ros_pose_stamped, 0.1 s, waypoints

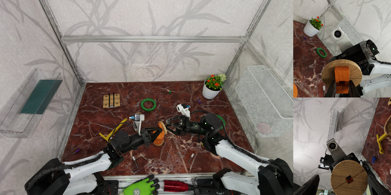R 220 -41 258, 13 99 3, 21 0 -98, 77. L 201 1 245, 41 -91 6, -61 -23 76, 20. Camera -124 66 885, 63 -1 -78, -1 -100 1
right_pose: {position: {x: 0.2198, y: -0.0415, z: 0.2580}, orientation: {x: -0.695, y: -0.028, z: -0.122, w: 0.708}}
right_gripper: {position: 0.0774}
left_pose: {position: {x: 0.2006, y: 0.0007, z: 0.2448}, orientation: {x: 0.678, y: -0.098, z: 0.392, w: 0.614}}
left_gripper: {position: 0.0197}

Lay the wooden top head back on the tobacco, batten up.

right_pose: {position: {x: 0.2093, y: -0.0784, z: 0.2448}, orientation: {x: -0.700, y: -0.036, z: -0.097, w: 0.707}}
right_gripper: {position: 0.0768}
left_pose: {position: {x: 0.2059, y: 0.0011, z: 0.2639}, orientation: {x: 0.716, y: -0.088, z: 0.375, w: 0.583}}
left_gripper: {position: 0.0143}
